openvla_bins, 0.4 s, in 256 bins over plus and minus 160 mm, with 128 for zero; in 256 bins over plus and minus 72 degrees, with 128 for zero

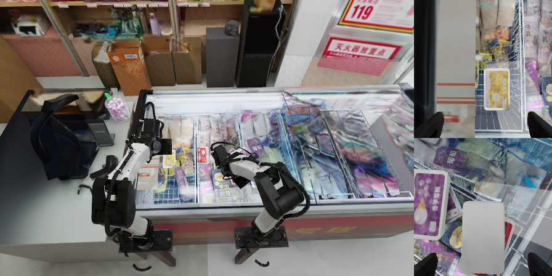R 156 156 1041, 40 18 90, 54 75 -39, 93. L -217 43 1016, -2 8 100, 100 -3 2, 88. Camera 991, 0 -57 -82

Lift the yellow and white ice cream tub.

128 128 128 128 128 128 255 128 128 128 128 128 128 239
